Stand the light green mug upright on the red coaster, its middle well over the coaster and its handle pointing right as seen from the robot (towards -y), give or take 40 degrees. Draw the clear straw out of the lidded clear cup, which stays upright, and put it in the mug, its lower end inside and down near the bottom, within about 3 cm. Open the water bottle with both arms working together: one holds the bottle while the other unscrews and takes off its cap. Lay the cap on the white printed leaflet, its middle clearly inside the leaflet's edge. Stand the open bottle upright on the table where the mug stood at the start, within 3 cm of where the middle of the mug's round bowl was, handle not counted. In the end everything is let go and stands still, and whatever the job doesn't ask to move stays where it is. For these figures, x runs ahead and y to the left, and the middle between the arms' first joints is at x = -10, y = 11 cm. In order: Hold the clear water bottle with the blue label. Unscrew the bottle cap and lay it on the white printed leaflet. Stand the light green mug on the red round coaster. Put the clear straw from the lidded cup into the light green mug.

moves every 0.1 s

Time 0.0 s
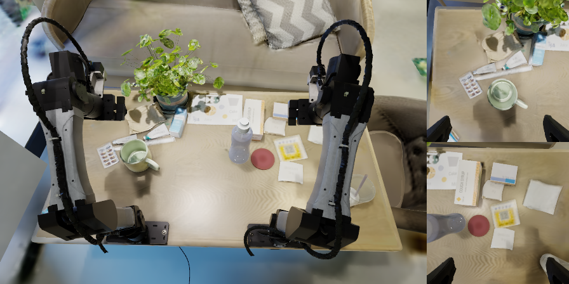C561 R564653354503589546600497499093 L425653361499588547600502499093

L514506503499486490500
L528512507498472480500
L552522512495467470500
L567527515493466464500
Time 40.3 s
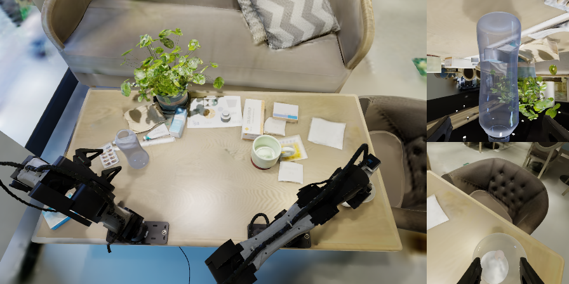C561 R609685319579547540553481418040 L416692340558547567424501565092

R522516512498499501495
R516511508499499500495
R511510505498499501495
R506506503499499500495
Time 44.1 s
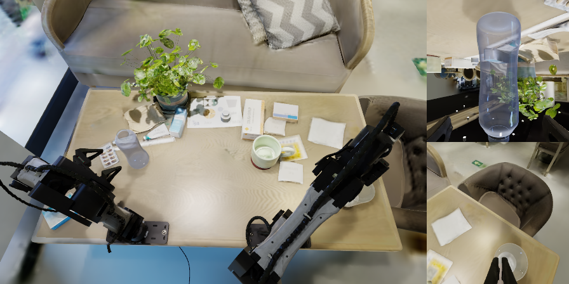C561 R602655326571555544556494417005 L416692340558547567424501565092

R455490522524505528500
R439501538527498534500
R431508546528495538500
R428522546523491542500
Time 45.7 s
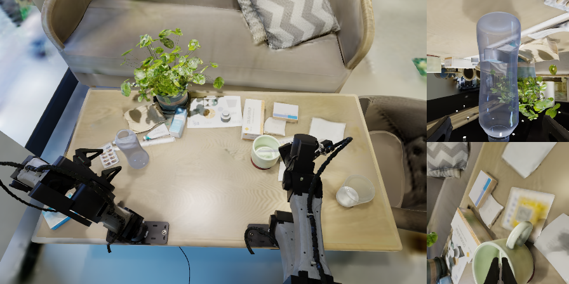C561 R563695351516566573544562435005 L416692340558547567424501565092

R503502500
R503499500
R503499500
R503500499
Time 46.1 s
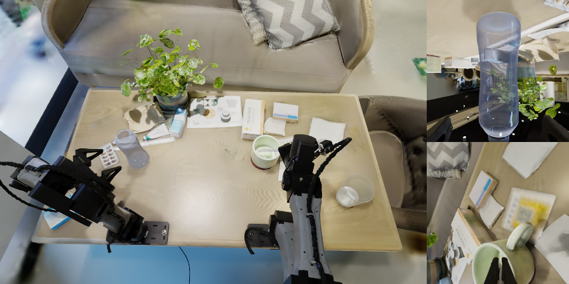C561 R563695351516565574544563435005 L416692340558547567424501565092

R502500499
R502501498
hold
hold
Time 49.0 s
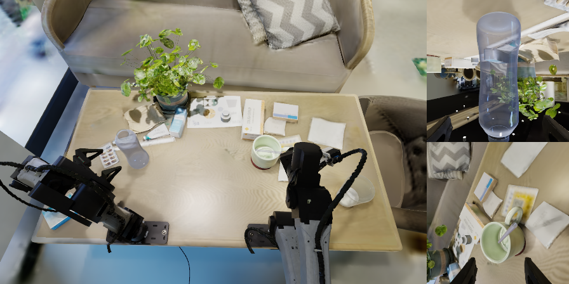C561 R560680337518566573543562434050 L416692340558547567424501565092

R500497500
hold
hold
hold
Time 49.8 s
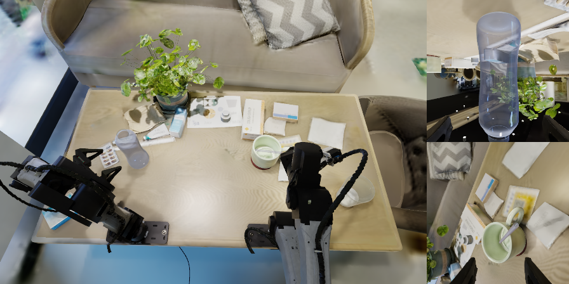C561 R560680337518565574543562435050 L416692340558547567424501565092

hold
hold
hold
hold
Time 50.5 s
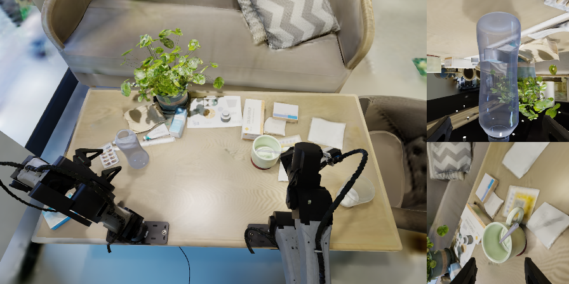C561 R560680337518565574543562435050 L416692340558547567424501565092

done
